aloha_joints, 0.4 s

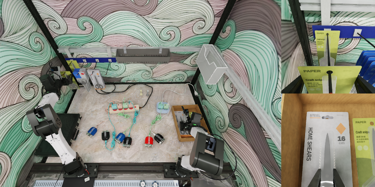R joints -22 82 30 -5 -13 -20, 299 -384 26, 57 1 -82, 4 -100 1, 19. L joints 26 119 95 14 28 4, 588 511 269, 99 -3 -16, -3 -100 2, 83. Camera -108 -69 883, 64 1 -77, 0 -100 -1
[0.459, 2.080, 1.664, 0.247, 0.489, 0.066, 0.86, -0.386, 1.426, 0.516, -0.095, -0.219, -0.355, 0.20]

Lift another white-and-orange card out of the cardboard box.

[0.465, 2.052, 1.624, 0.251, 0.496, 0.072, 1.00, -0.385, 1.355, 0.577, -0.232, -0.219, -0.354, 0.14]
